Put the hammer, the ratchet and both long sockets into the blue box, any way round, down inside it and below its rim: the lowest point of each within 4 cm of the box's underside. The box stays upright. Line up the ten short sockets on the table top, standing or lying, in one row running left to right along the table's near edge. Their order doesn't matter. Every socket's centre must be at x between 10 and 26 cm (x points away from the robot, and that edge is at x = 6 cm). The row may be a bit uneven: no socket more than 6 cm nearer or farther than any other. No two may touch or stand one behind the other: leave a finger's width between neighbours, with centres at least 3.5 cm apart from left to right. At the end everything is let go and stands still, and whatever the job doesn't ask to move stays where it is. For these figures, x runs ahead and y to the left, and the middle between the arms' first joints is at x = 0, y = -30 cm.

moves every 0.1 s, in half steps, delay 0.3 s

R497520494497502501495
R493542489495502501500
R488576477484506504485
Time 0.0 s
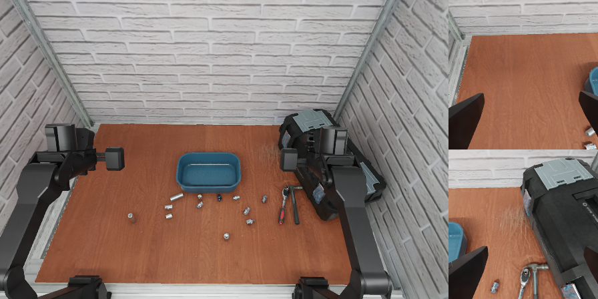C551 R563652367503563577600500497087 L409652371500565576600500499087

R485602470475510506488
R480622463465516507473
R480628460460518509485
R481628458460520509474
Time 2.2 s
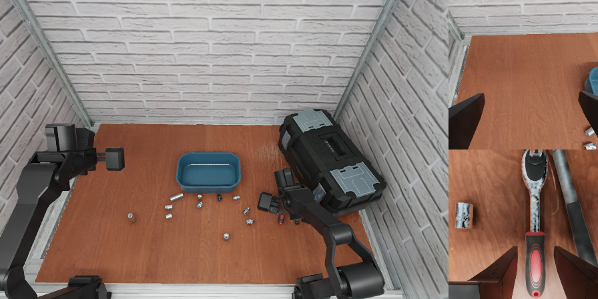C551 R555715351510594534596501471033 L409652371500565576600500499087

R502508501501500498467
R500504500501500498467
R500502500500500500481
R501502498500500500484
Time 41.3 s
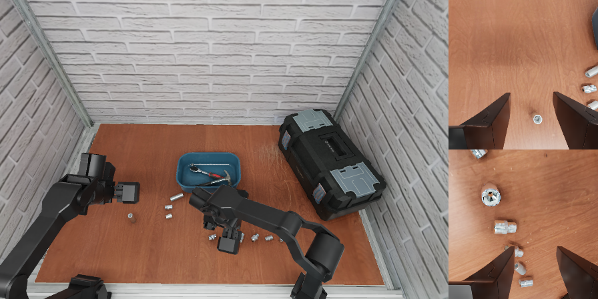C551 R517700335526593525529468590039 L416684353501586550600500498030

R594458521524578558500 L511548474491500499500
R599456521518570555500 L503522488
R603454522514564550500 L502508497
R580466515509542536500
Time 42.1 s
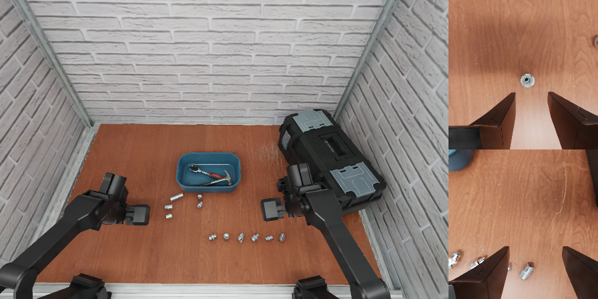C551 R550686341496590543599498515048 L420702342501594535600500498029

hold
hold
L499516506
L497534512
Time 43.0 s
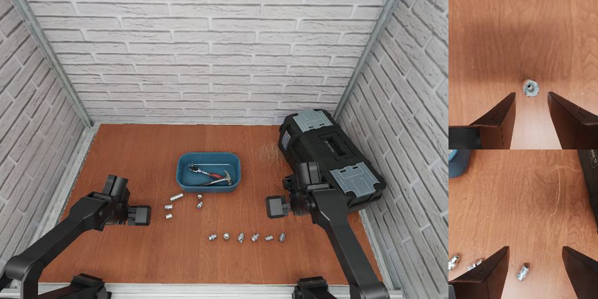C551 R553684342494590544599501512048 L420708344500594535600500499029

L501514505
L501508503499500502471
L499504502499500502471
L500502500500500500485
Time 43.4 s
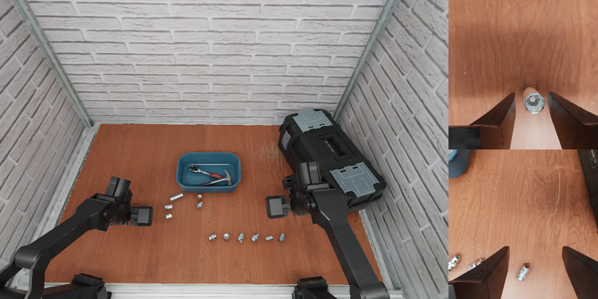C551 R553684342494590544599501512048 L419713346500594535600500499029

L500500500500500500489
L500502500498500499489
L500502500500500500489
hold
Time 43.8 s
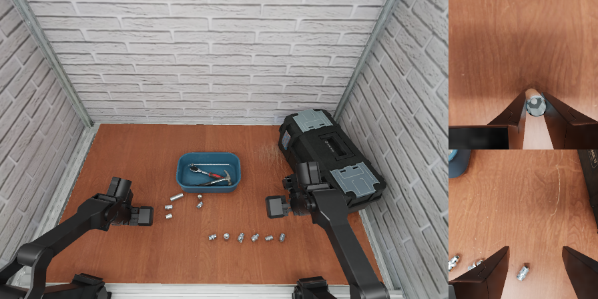C551 R553684342494590544599501512048 L420714346500594535600500499012

hold
hold
hold
L504484500
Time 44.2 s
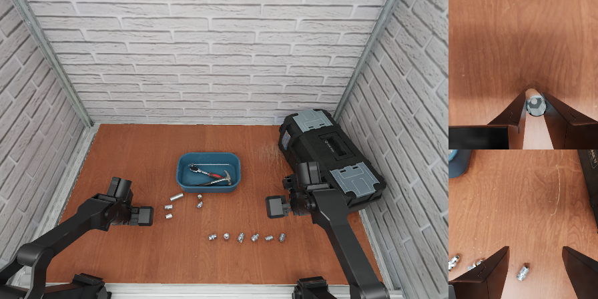C551 R553684342494590544599501512048 L420714346500594535600501499012

L509468501
L538448527500508500490
L561438550500512500490
L585436569500522500490
L598440579500530500490
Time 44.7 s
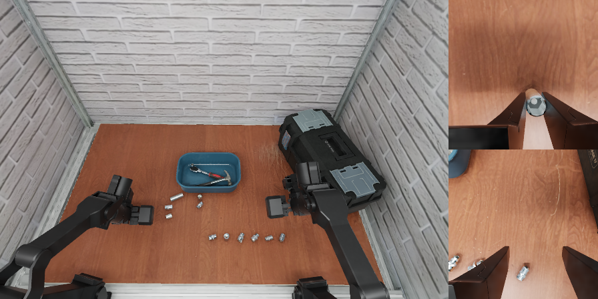C551 R553684342494590544599501512048 L421711347500594534600501498012

L605446586503534499490
L607454587503534499490
L608466589503524499490
L606474591503516499490
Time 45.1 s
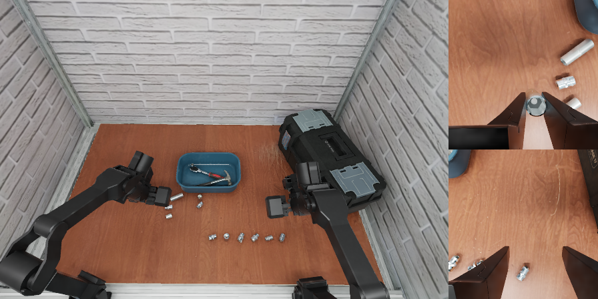C551 R553684342494590544599501512048 L438699361505594533598501482012

L605490590501506498490
L603506589
L579530567
L556548547
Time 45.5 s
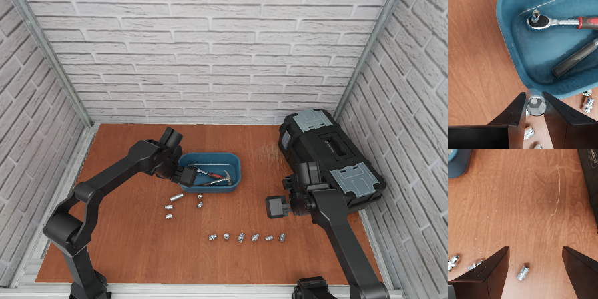C551 R553684342494590544599501512048 L457695377511594532594501467012

L527560525
L510560511
L503548502
L502536501
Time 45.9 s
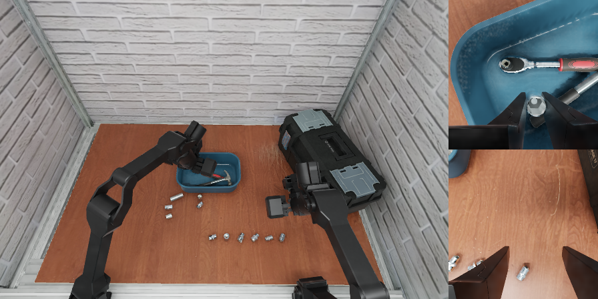C551 R553684342494590544599501512048 L473703391511594531594501466012

L502518501
L502514501
L499506502503500499514
L502502501503500499513
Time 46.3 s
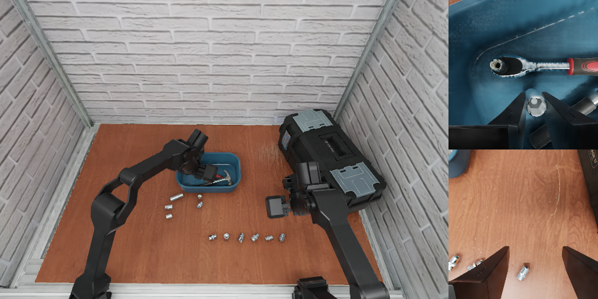C551 R553684342494590544599501512048 L474712391511594532594501466012

L500500500500500500512
hold
L501496503
L501496503
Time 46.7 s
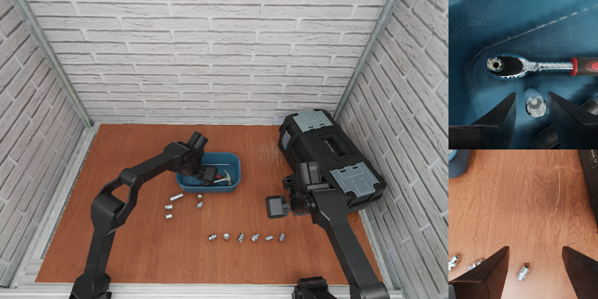C551 R553684342494590544599501512048 L474714391511594532594501467025

L502496501
hold
hold
hold
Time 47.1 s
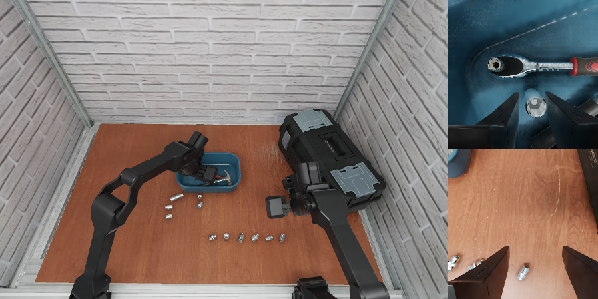C551 R553684342494590544599501512048 L474714392511594532594501467023

L501486498
L499470497
L490448485503496499506
L481436470504490500506
L464446439510474499523
L449462414514462496519
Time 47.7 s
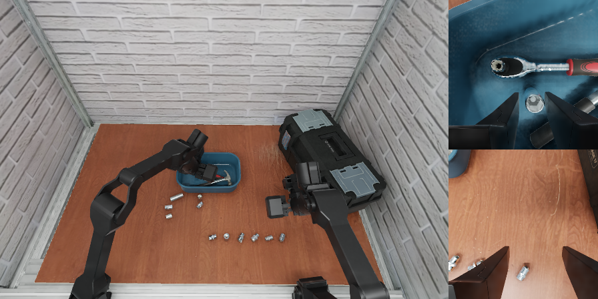C551 R553684342494590544599501512048 L474710391511594533594501467025

L441492400518456497524
L441510400519456495511
L452534416516466496507
L462544438512476495500
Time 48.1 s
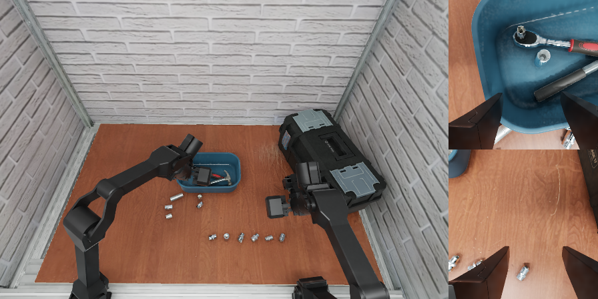C551 R553684342494590544599501512048 L466700378504591541599502485054

L477544472506488497500
L488540497
L496520507
L499508502
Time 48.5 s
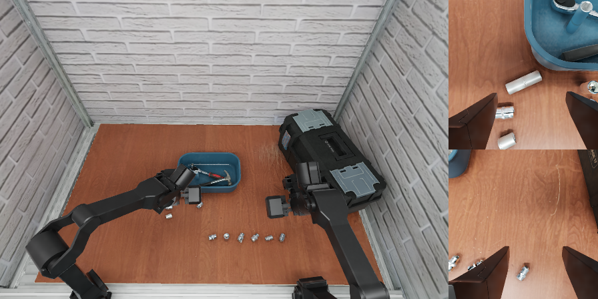C551 R553684342494590544599501512048 L457705363496586551600501506063

hold
hold
L501514510
L500530519
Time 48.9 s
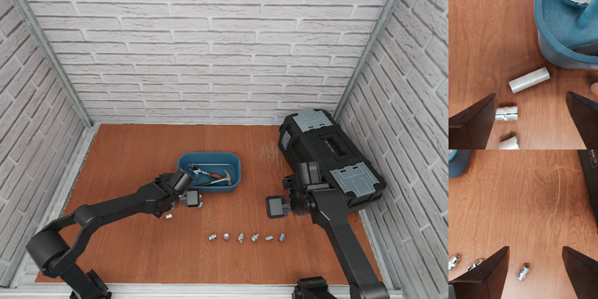C551 R553684342494590544599501512048 L456709363496585552600500508063

L499538525
L499538525
L500532519
L499524513
L501516510
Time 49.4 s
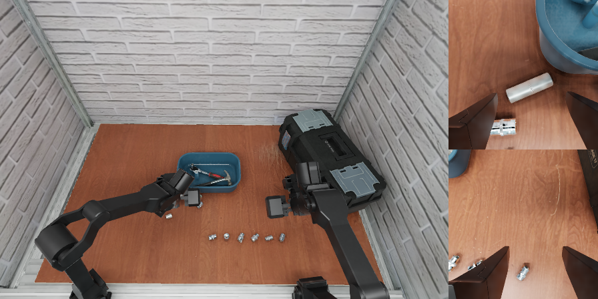C551 R553684342494590544599501512048 L456714367496585552600500508063

L500514507
L500506504502500501460
L501504503500500500460
L498502499499500502460
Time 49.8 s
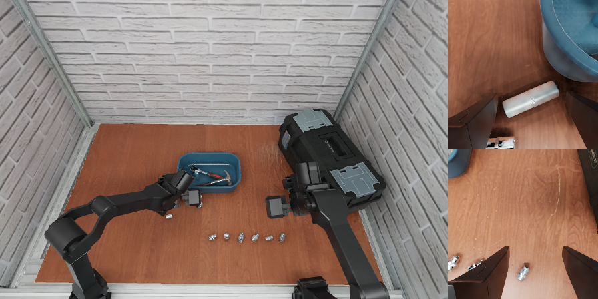C551 R553684342494590544599501512048 L456719370496585552600500508063

L500500500500500500460
L500502500500500500460
L498502499500500500460
hold
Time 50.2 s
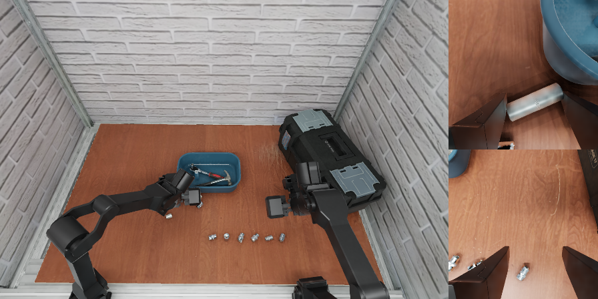C551 R553684342494590544599501512048 L456719370496585552600500508046

hold
hold
hold
L499486490
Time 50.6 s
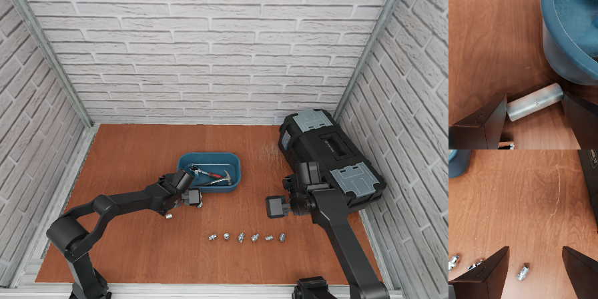C551 R553684342494590544599501512048 L456719370496585552600500508046

L501472479
L505446468
L509428461
L534418485499506497490
L558420509498510496490
L583434544498520492490
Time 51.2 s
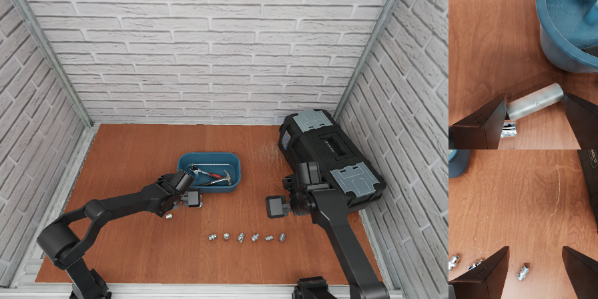C551 R553684342494590544599501512048 L456715366496586552600501507046

L599452568497526489490
L607474587496532486490
L606488591496534486490
L601508592499534486490
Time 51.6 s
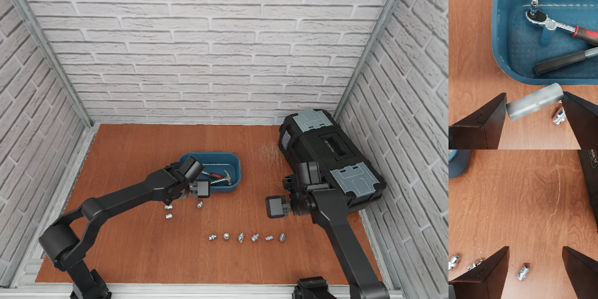C551 R553684342494590544599501512048 L469699370503587550600497498046

L598518593501534487490
L585536585501526487490
L576542575503522488490
L551550551501514494490
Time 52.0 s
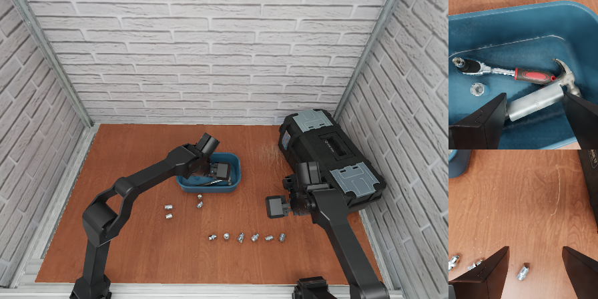C551 R553684342494590544599501512048 L490700388523587544596487476046

L532546533502508497490
L514536515
L508530507
L502518504
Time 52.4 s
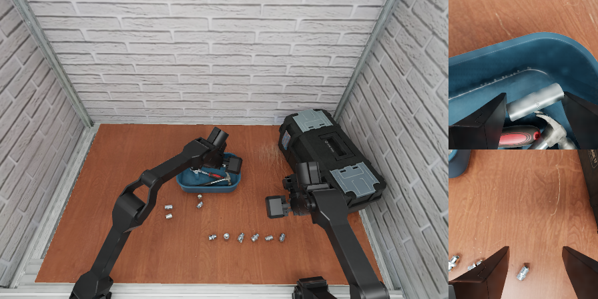C551 R553684342494590544599501512048 L502711400533585540591481464046

L502514501
L501506498500500500514
L501500503501500498513
L502498501501500498513
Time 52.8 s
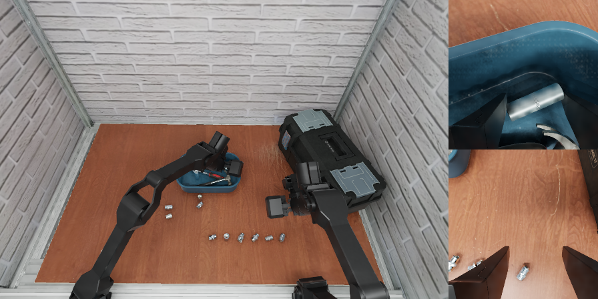C551 R553684342494590544599501512048 L503717402534585540591481463046

hold
hold
hold
hold
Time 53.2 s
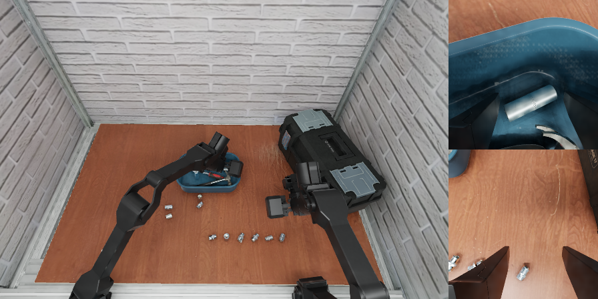C551 R553684342494590544599501512048 L503717402535584540591480463058

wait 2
L498480499
L497462498
L483436474498494503495
L470420449493488508495
L449432417488478512486
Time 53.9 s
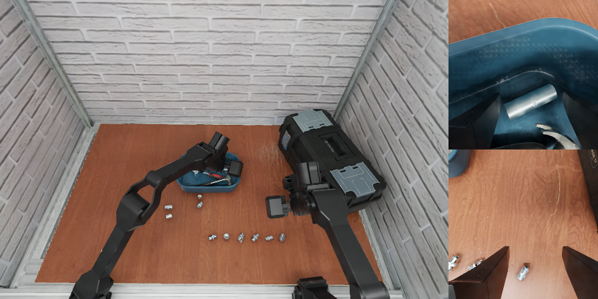C551 R553684342494590544599501512048 L503716401535585540591480463057

L437452395486470515493
L427480384486464520484
L425496379488462521500
L431522396492468518494
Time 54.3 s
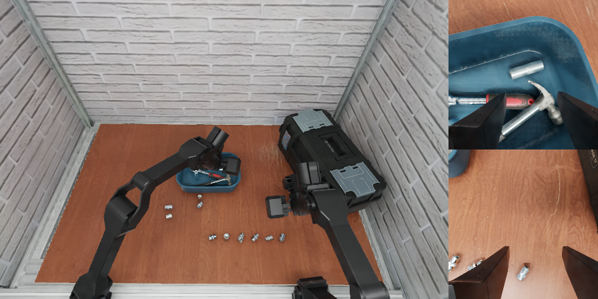C551 R553684342494590544599501512048 L498702392528588539594484470047

L440538413495476513508
L459546455497486510500
L479544485498490503500
L493524500
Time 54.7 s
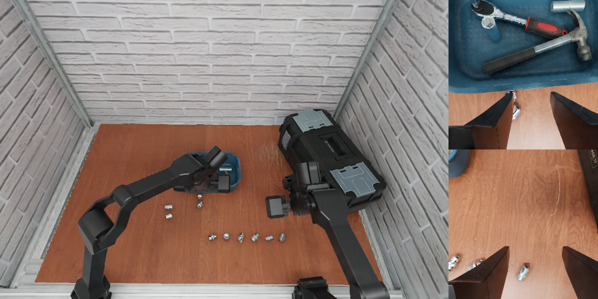C551 R553684342494590544599501512048 L484700369505593537600496495034

L497510501
hold
hold
L502514508
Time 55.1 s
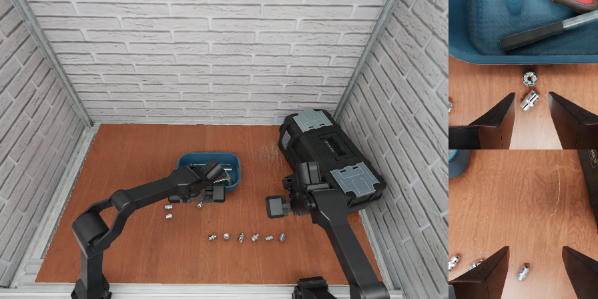C551 R553684342494590544599501512048 L478708363499593536600500502030

L502530515
L499542518
L499542518
L501534514
L500528512
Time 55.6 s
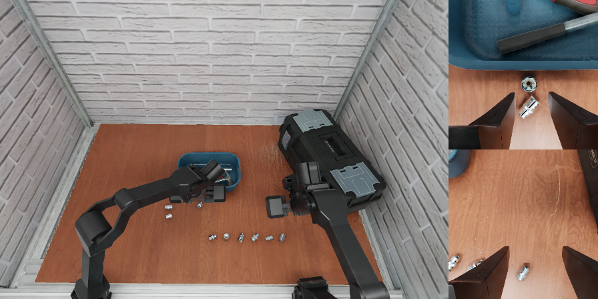C551 R553684342494590544599501512048 L478711365499593536600500503030

L499518506
L499514506
L499508502499500502470
L499506502501500503470
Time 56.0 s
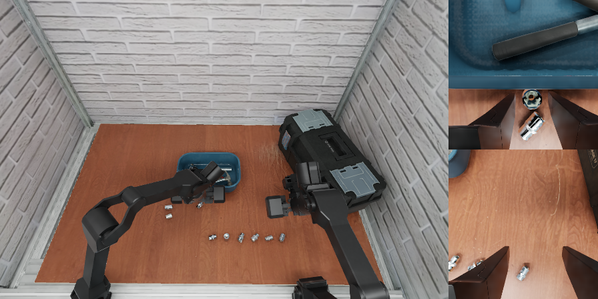C551 R553684342494590544599501512048 L478717368499593536600500503030

L498504499501500503484
L498502499500500500488
L499502502500500500488
L498502499499500502488
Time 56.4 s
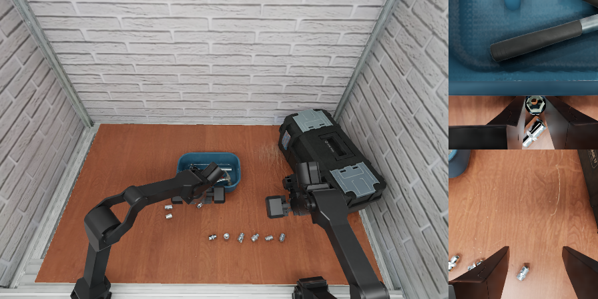C551 R553684342494590544599501512048 L478719368499593536600501502013

hold
hold
hold
L498484496
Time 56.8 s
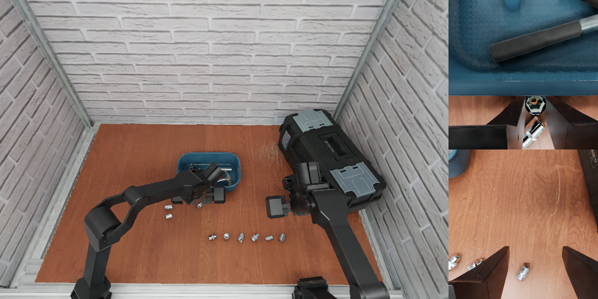C551 R553684342494590544599501512048 L478719368499593536600501502013

L499468490
L489454459501506498490
L480450428498512499490
L467470395500522500490
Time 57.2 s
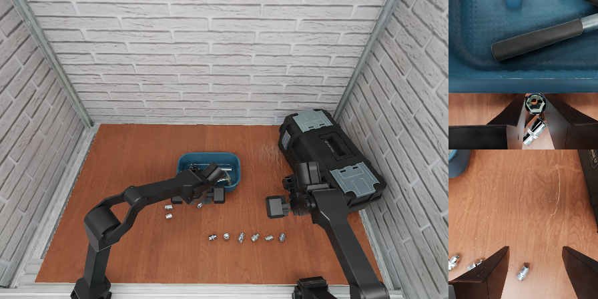C551 R553684342494590544599501512048 L478718368498593535600501502013

L463488378500528500490
L464510381500528500490
L468518393500524500490
L477526421500516500490
